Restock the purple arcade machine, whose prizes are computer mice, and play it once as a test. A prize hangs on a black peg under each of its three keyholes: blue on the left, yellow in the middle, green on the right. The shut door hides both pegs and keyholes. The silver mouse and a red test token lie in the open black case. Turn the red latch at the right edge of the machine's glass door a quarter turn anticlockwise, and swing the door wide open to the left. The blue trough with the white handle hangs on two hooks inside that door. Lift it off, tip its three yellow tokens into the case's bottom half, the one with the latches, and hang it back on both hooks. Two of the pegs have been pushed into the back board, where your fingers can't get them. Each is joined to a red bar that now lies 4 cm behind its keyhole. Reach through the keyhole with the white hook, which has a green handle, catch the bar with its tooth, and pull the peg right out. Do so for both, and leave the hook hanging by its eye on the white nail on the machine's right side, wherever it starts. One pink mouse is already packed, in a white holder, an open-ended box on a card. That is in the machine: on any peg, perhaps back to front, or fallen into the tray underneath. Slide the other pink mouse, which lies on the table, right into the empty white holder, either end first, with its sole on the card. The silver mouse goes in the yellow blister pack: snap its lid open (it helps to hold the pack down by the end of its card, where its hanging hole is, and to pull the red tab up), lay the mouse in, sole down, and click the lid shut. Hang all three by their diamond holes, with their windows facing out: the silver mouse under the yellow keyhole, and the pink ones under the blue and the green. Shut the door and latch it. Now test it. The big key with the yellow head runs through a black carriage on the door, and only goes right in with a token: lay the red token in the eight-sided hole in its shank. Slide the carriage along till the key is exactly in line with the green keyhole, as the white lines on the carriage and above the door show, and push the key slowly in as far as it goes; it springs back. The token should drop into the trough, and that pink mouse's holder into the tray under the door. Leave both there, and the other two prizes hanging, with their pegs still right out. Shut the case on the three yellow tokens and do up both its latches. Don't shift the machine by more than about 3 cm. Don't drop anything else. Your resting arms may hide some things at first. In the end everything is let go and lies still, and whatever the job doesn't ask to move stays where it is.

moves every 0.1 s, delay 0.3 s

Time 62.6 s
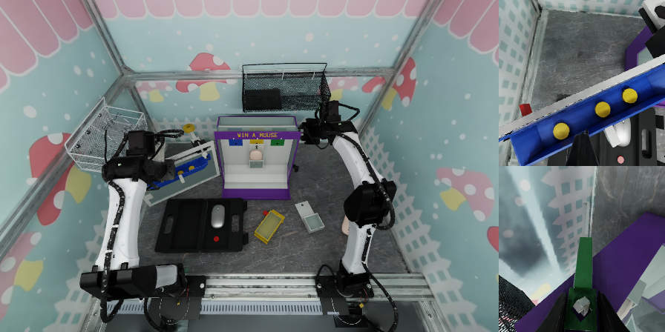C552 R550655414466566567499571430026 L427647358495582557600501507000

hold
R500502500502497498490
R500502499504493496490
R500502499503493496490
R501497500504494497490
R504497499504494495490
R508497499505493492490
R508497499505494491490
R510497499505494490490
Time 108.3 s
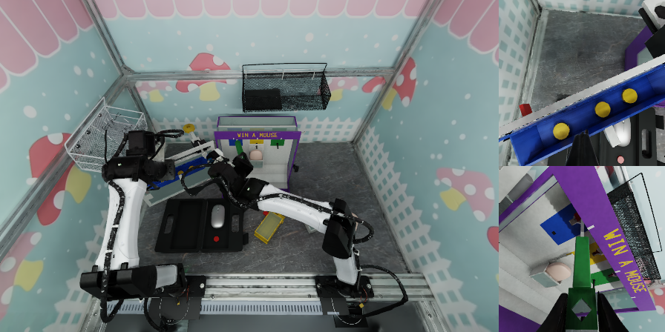C552 R497647374510520597554417512025 L427647358495582557600501507000

R497511503498499498490
R496509501
R497505500
hold
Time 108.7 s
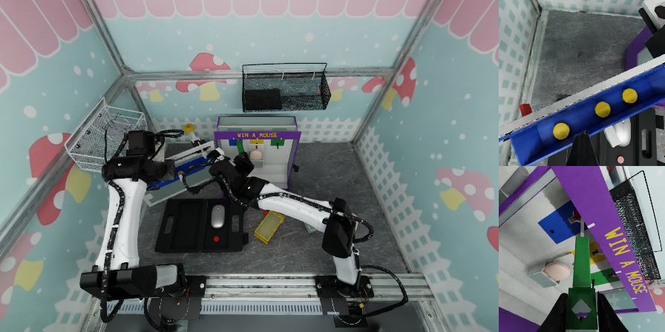C552 R497648376511521597552416512025 L427647358495582557600501507000

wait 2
R500499497
R500498494501500501490
R501497491
R503495490501500502490
R504493488502500502490
R504493488
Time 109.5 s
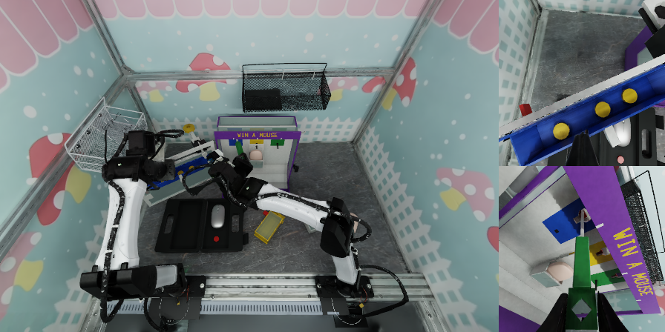C552 R497650376511521597552416512025 L427647358495582557600501507000

R506492486
R506492486
R507492485
R507492484
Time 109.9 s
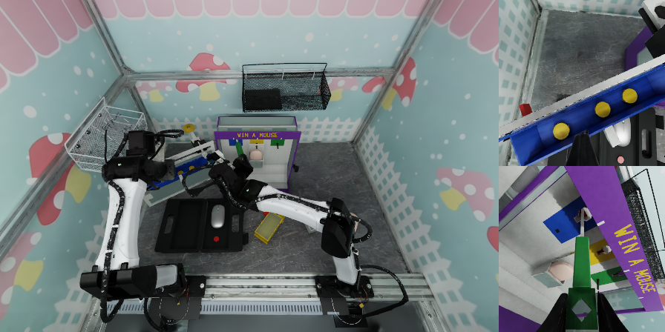C552 R497651375511520597554417511025 L427647358495582557600501507000

R508492483
R508492483
R509493483
R509493483
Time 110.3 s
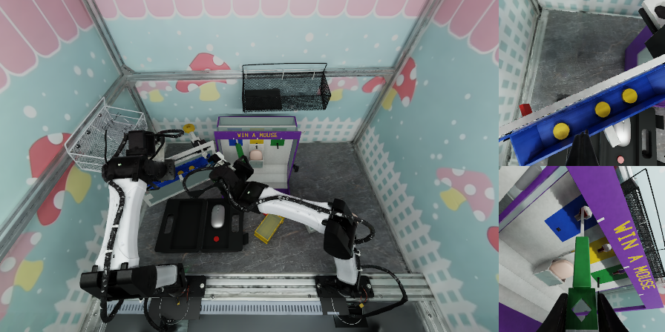C552 R497651373510520597555417511025 L427647358495582557600501507000

R510493483
R510493483
R511494483
R511494484
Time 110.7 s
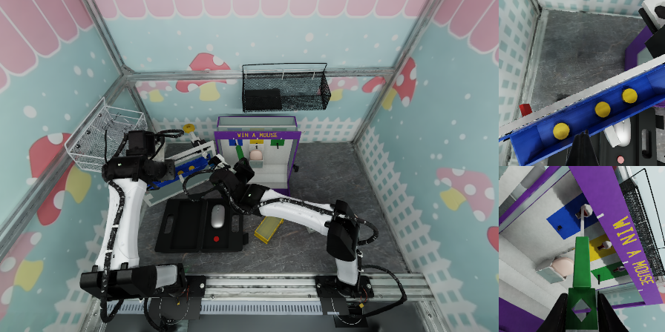C552 R498651371509520598555417512025 L427647358495582557600501507000

R511496486500501497490
R511499488500500495490
R511502489499500494490
R511501490499500494490
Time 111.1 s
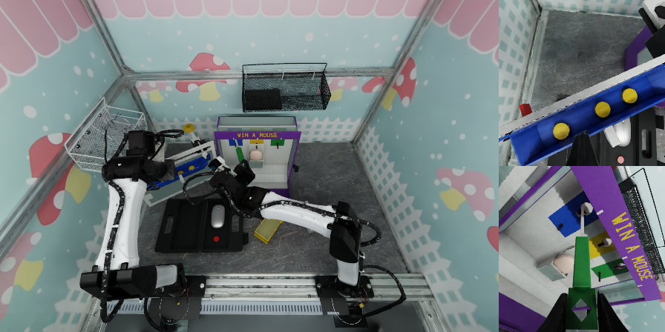C552 R498651368508520598556418512025 L427647358495582557600501507000

R510500492499500493490
R509500492499500493490
R509500492498500493490
R509499492498500493490
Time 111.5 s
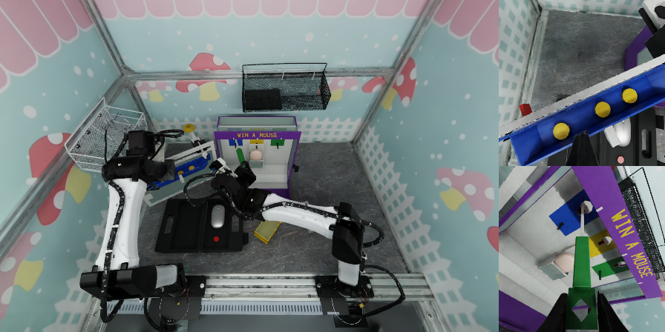C552 R498652368508519598557418512025 L427647358495582557600501507000

R509499492498501493490
R508499493499501494490
R507501495499501495490
R506501495499501495490
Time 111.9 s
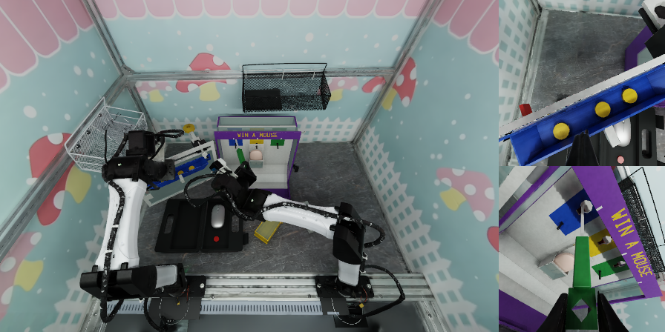C552 R499651367508520598556418512025 L427647358495582557600501507000

R503501503498500493490
R501502510497499491490
R501502511497499490490
R500501511497499491490
R499501510497499492490
R499493507499500497490
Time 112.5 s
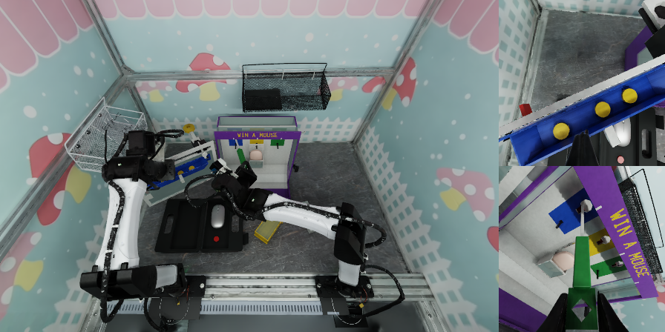C552 R499650367508520598552415514025 L427647358495582557600501507000

R498485503501501502490
R497487503501501504490
R496489503501501505490
R497490505502501506490
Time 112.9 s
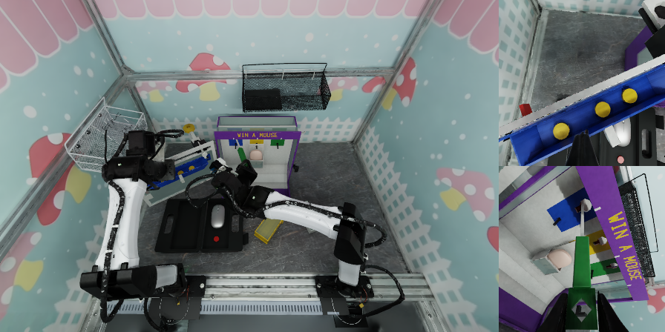C552 R500648367509522597546412515025 L427647358495582557600501507000

R496491505502501507490
R496491505503501507490
R496491505503501507490
R495491505503501507490
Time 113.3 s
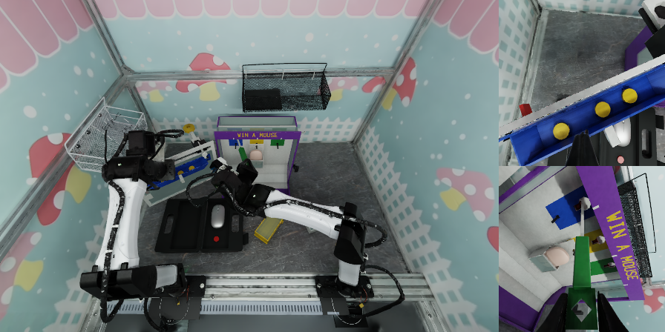C552 R501648367510522597544412516025 L427647358495582557600501507000

R495491505503501507490
R495493504502501506490
R497497502501501504490
R498500501
hold
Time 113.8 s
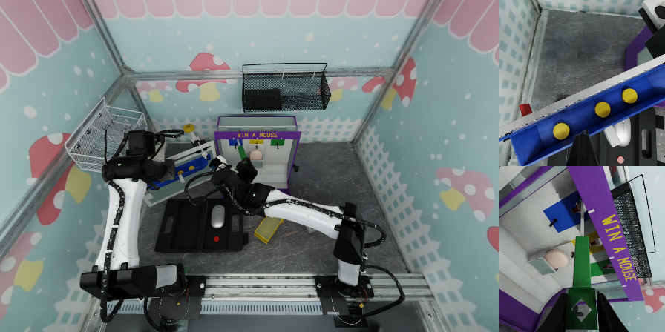C552 R500646368509521597547413515025 L427647358495582557600501507000

hold
hold
R502498498501500501490
R504497495
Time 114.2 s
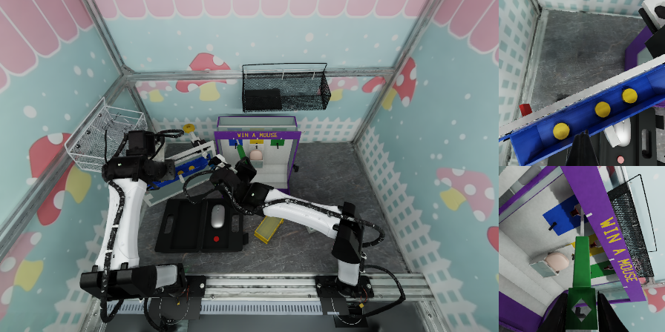C552 R499646368509521597549414514025 L427647358495582557600501507000

R506496493501501502490
R509496492502502502490
R511495491502502503490
R511494490502502502490
R511492487
R511490485
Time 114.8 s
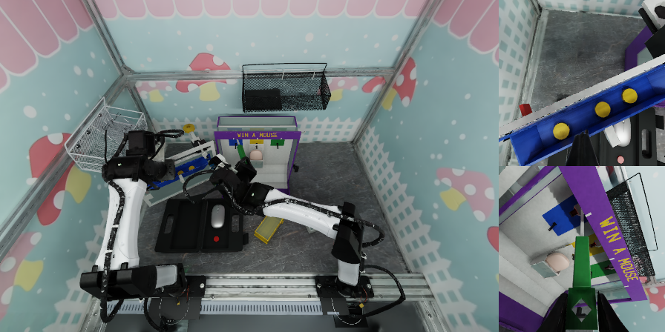C552 R500647368510521597551415513025 L427647358495582557600501507000

R512491485
R512493484
R513493484
R513492485
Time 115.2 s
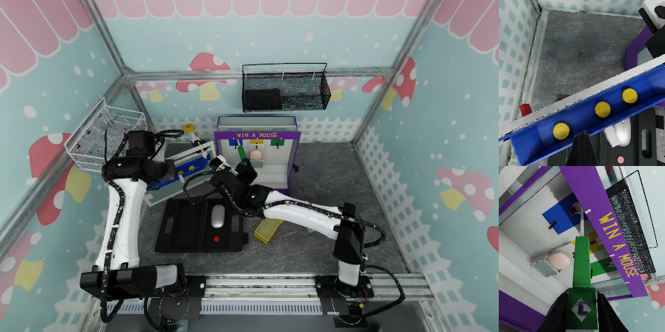C552 R500647366510520597553416512025 L427647358495582557600501507000

R513492485
R514493485
R514493486
R514493486
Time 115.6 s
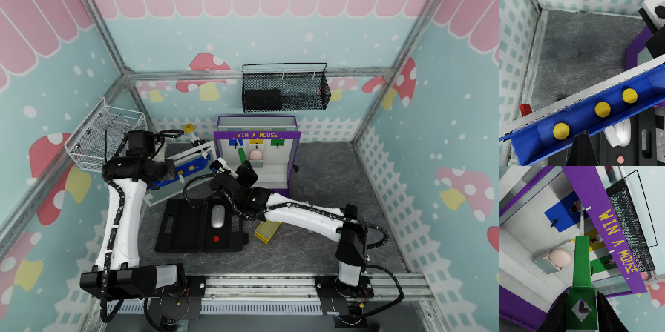C552 R500647364509520597553416513025 L427647358495582557600501507000

R514494486
R513494486
R511498489500500497490
R509502492499500495490
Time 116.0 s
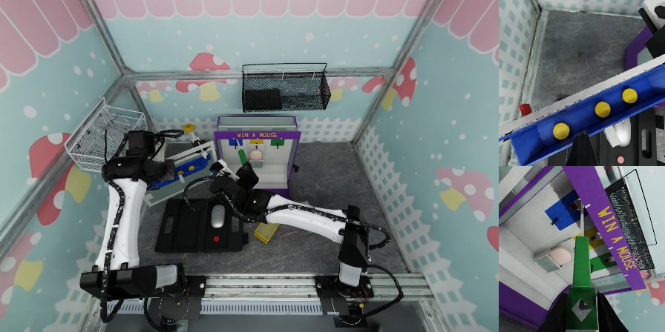C552 R501646362509520598554417512025 L427647358495582557600501507000

R509502493499500495490
R509501494499500496490
R508501494499500496490
R508500494500500496490
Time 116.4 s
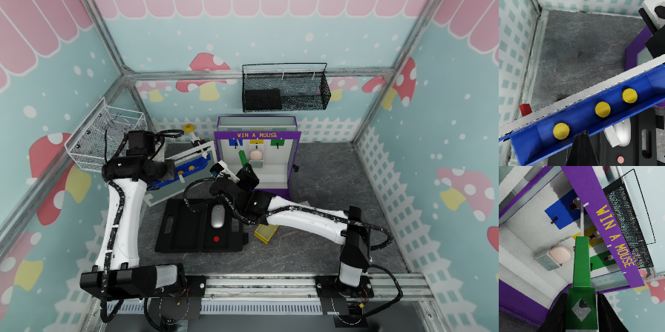C552 R501647360509520598554416512025 L427647358495582557600501507000

R508500494500500497490
R508500494500500497490
R507498494
R506495495
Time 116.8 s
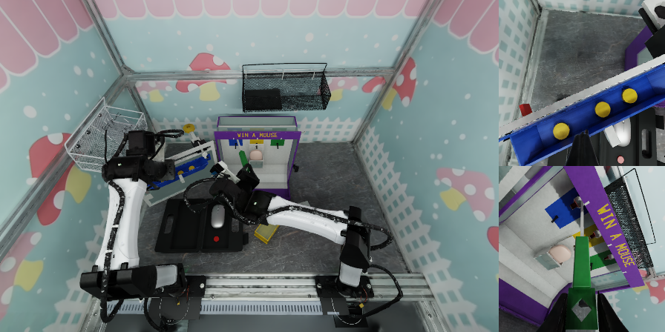C552 R501647360509520597553416513025 L427647358495582557600501507000

R504495497
R503499499
R501502500
R500503501
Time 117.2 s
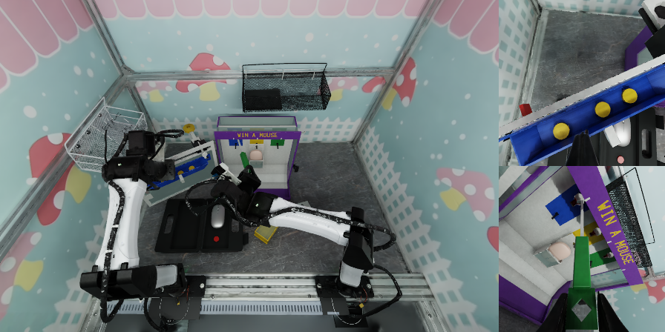C552 R503646359509520598552416512025 L427647358495582557600501507000

R499502501
R499502501
hold
hold
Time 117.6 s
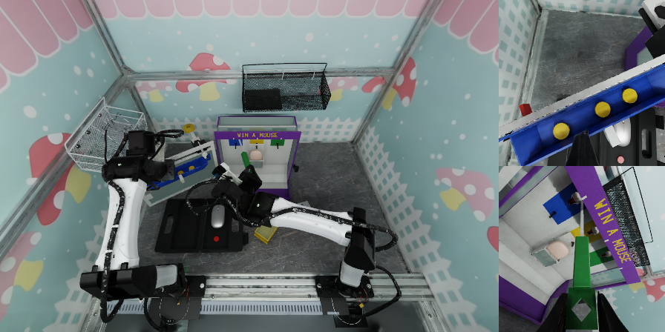C552 R503646359510520597551415512025 L427647358495582557600501507000

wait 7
R508507490498500501490
R517513480496499502490
R518511479496499502490
R528502482494499506490
R536497487492500510490
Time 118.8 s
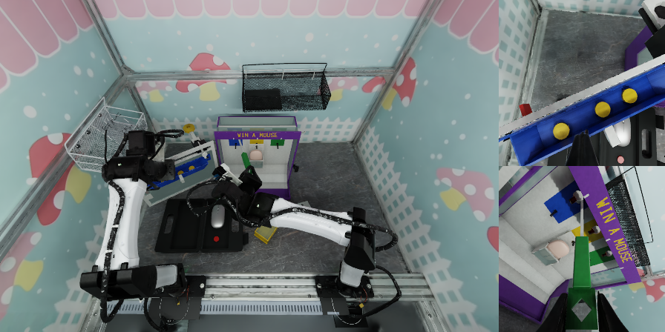C552 R505650357510521597549414514025 L427647358495582557600501507000

R544500489490499510490
R546501488488499510490
R546503489487499509490
R544504488486499509490
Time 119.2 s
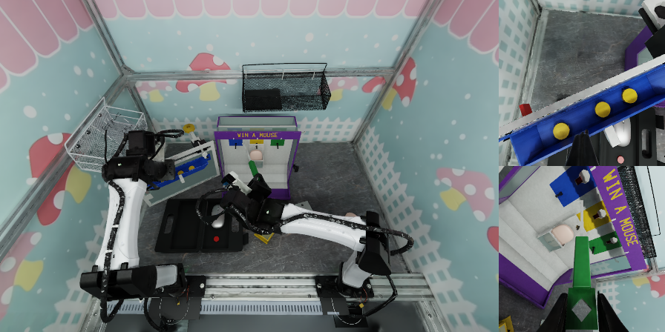C552 R514650351508527596552417519025 L427647358495582557600501507000

R543505484484499509490
R543504482483499510490
R542504480482499510490
R542502479482498511490
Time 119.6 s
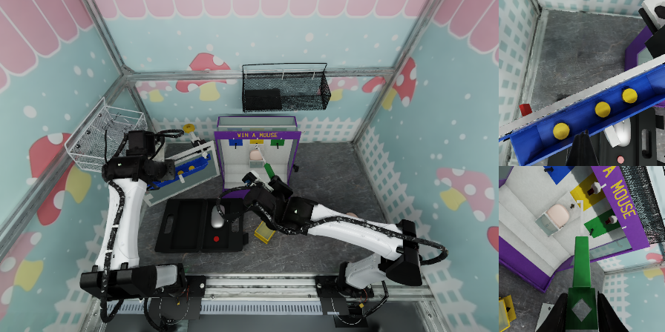C552 R529649348505537593559424527025 L427647358495582557600501507000

R541499478482497512490
R535498478483497512490
R535497481481496514490
R534497484479495515490
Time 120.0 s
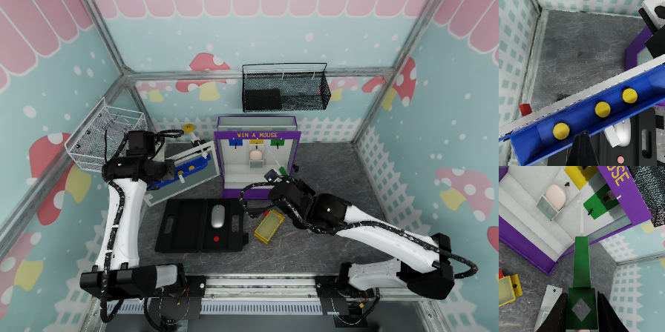C552 R540647344501548588567434535025 L427647358495582557600501507000

R533493492479497517490
R528489495480496519490
R520493503480497519490
R516498509479498519490
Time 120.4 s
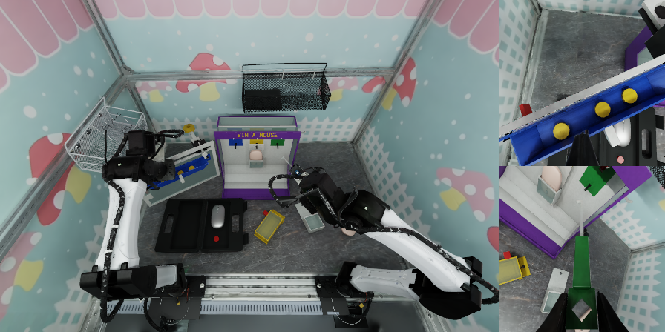C552 R557646340495562578577453542026 L427647358495582557600501507000

R511499515480500519490
R509499518481501520490
R507498520483503522490
R505496521486505524490
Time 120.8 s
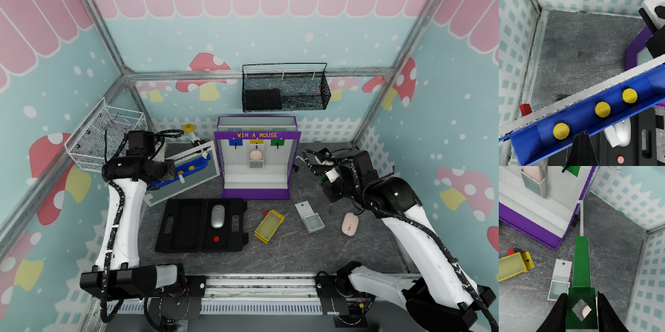C552 R569644345491573567588474539026 L427647358495582557600501507000

R502497524488507524490
R499497526489509524490
R498497531491513525490
R498497534492516525490
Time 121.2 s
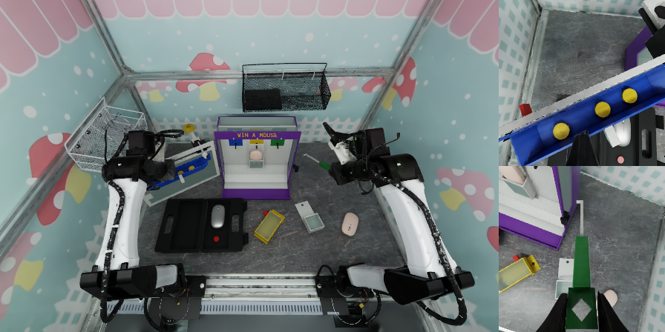C552 R576645354485580558595495531026 L427647358495582557600501507000

R498497537494518525490
R497496539495519525490
R497496540496519524490
R496495540497519524490
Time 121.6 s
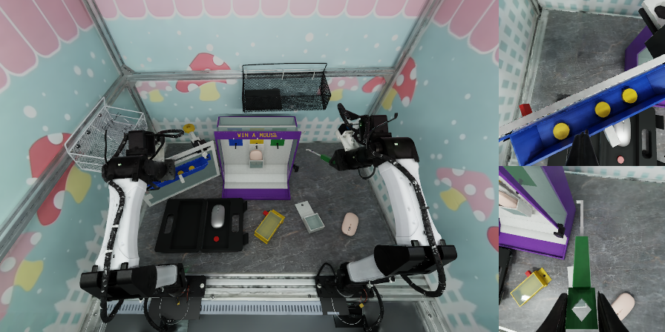C552 R578647364480582554598515513026 L427647358495582557600501507000

R496496540498519524490
R496496539499520523490
R496496539499520523490
R496495540500520522490
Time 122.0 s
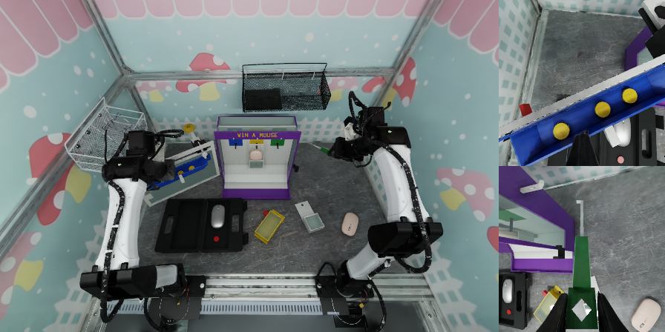C552 R578649375477581554594532492026 L427647358495582557600501507000

R495495540501521521490
R494496538502522520490
R492499536502522519490
R492502536502523518490
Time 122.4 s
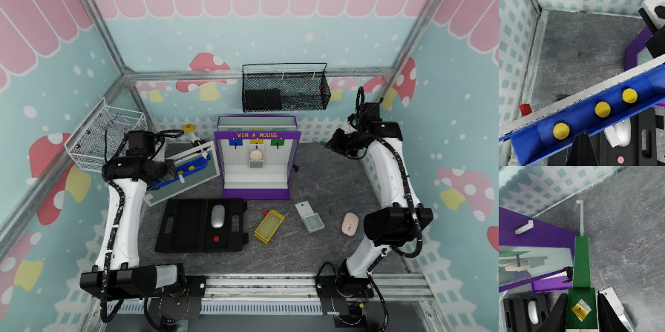C552 R577651386476578557584546472026 L427647358495582557600501507000

R491506536501523517490
R490511535500523517490
R491511535500523517490
R493509534501523517490
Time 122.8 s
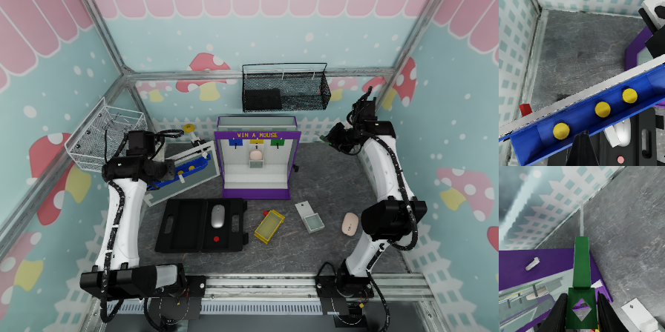C552 R576651395479574564568558455026 L427647358495582557600501507000

R493504535503523517490
R493501535503523517490
R491502534503523516490
R490502533503521515490
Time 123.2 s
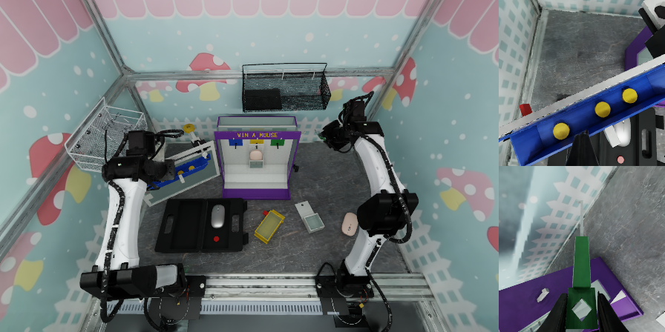C552 R573654405484572568547566442026 L427647358495582557600501507000

R491498526504515512490
R489494517504509508490
R487491510503504506490
R484491506503501504490
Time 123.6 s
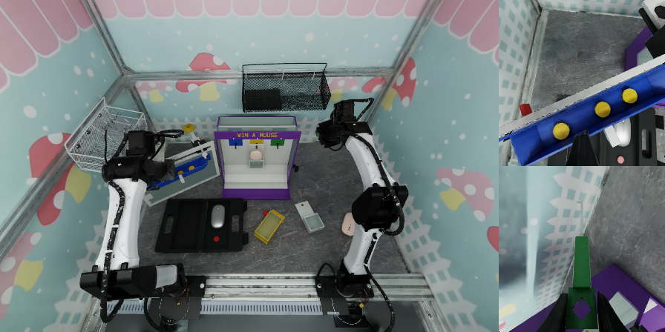C552 R570658413490571570526570434026 L427647358495582557600501507000

R483493505502499503490
R485496504
R486497504
R486497504501499502490
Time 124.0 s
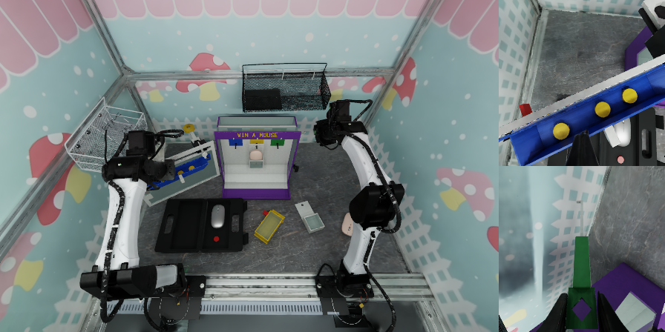C552 R567657414490569571522571434026 L427647358495582557600501507000

R487498504
R490498504
R493498505
R494497505
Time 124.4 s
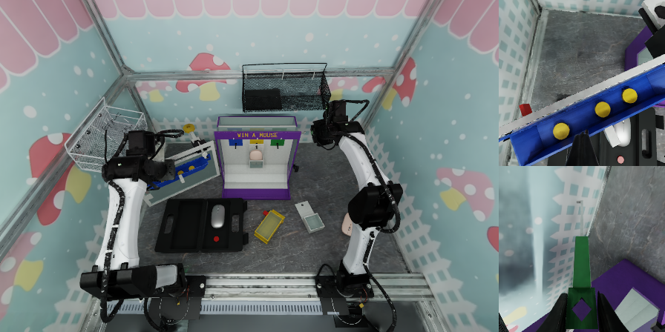C552 R565657414489569571522572434026 L427647358495582557600501507000

R495497505
R494497505
R494497505
R495498504
R496499502
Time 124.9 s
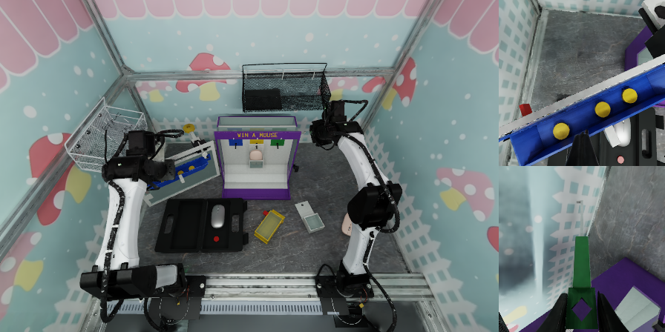C552 R564657414489569571522572434026 L427647358495582557600501507000

R498500501
R498499500
hold
hold
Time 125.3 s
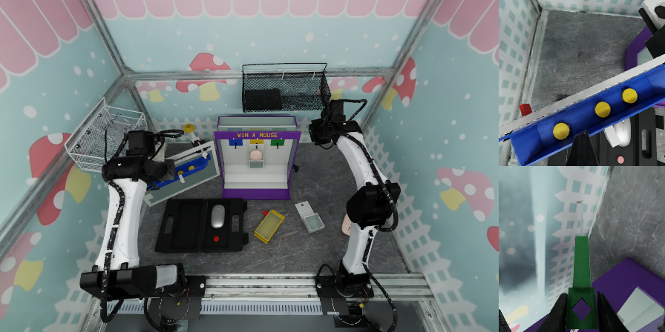C552 R563657415489569572521572434026 L427647358495582557600501507000

hold
hold
hold
hold
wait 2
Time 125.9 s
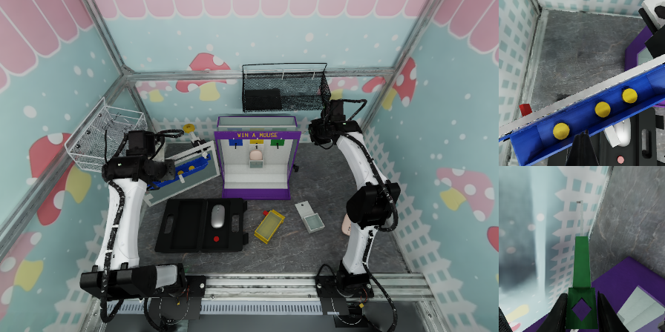C552 R563657415488569572521572434026 L427647358495582557600501507000

R497499499500499500490
R495498499
R495498498
R494498498500499500490
R494499498
R495499498499499499490
R497500498
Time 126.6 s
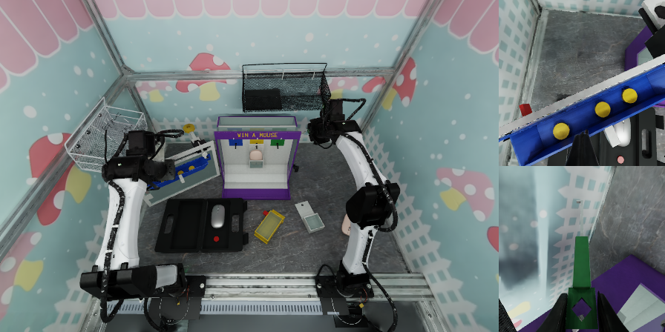C552 R561655415487568572522573435026 L427647358495582557600501507000

R500503498
R502506498
R503506498
R503506498
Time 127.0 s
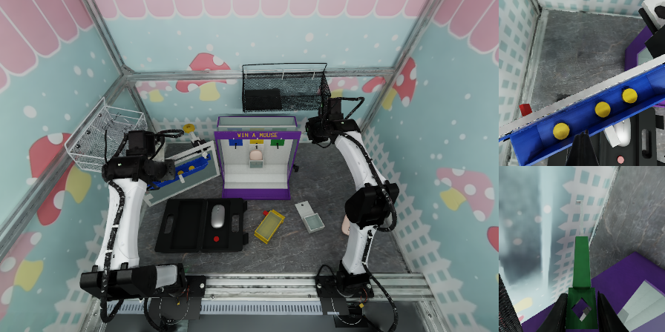C552 R559654415486567573522574437026 L427647358495582557600501507000

R503505498
R502504499
R502503499
R502503500
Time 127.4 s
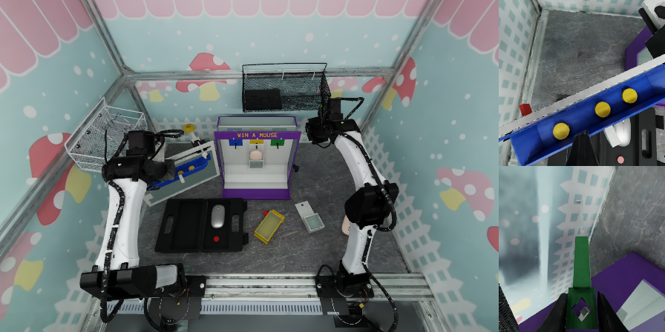C552 R559654415486568572523573436026 L427647358495582557600501507000

R502502500
R502502500
R502502500
R501501500
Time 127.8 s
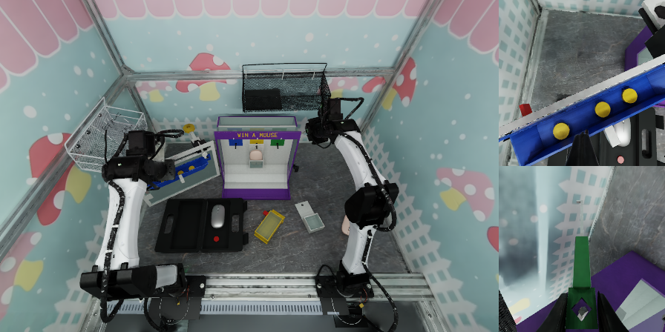C552 R559655414486568572523573435026 L427647358495582557600501507000

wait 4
R498501500
R495501499500499500490
R494501499
R491501498500498501490
R488501498
R489500498501497501490
R491498499
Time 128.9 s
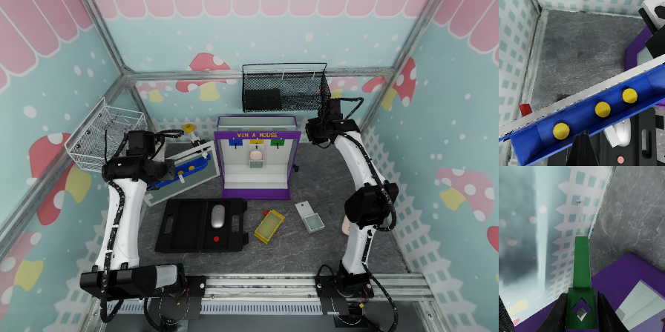C552 R559655414487569571523572435026 L427647358495582557600501507000

R494496500
R493496498
R493496498
R493496498
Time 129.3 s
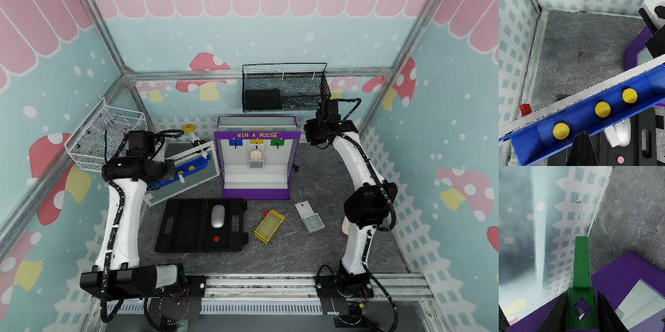C552 R558656414487569571524572435026 L427647358495582557600501507000

R493496497
R494496497
R494496497
R495496497
